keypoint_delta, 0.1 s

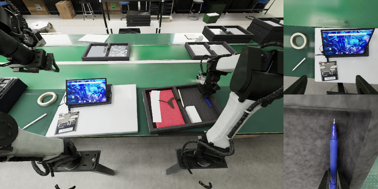R 396 556 432, 20 98 3, 96 -20 19, 14. L -389 294 362, -5 91 40, 100 1 8, 77. Camera 588, 0 78 62, 100 0 0

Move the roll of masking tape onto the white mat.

R482428489488501506498501507 L446552536491510469522511479
